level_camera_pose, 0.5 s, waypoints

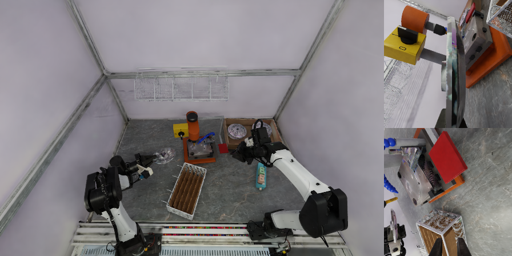R 205 713 439, -55 75 36, 61 66 -43, 16. L -220 746 446, 86 2 51, 16 94 -31, 6. Camera 882, -1 75 66, 100 2 0
R551678360445575536561566457016 L445687361586502551516594469006

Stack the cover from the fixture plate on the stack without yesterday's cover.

R537660345406521527520598496064 L458669345586501552547541422000
